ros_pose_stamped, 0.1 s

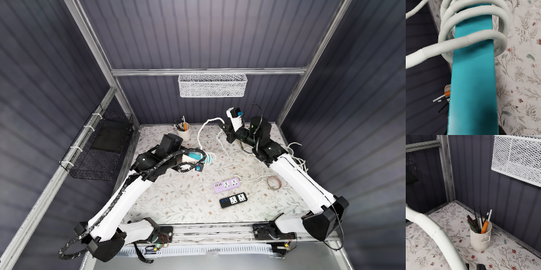R 380 -45 405, 69 71 -17, 72 -70 -2, 7. L 274 121 318, 58 -35 -73, -66 32 -68, 30. Camera -86 49 912, 63 -1 -78, -2 -100 -1
right_pose: {position: {x: 0.3803, y: -0.0447, z: 0.4050}, orientation: {x: -0.706, y: -0.292, z: -0.592, w: 0.256}}
right_gripper: {position: 0.0066}
left_pose: {position: {x: 0.2744, y: 0.1208, z: 0.3176}, orientation: {x: -0.484, y: 0.794, z: -0.326, w: 0.170}}
left_gripper: {position: 0.0300}

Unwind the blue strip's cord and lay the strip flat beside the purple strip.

right_pose: {position: {x: 0.3636, y: -0.0655, z: 0.4285}, orientation: {x: -0.693, y: -0.270, z: -0.621, w: 0.249}}
right_gripper: {position: 0.0000}
left_pose: {position: {x: 0.2762, y: 0.1398, z: 0.3024}, orientation: {x: -0.600, y: 0.700, z: -0.272, w: 0.274}}
left_gripper: {position: 0.0000}
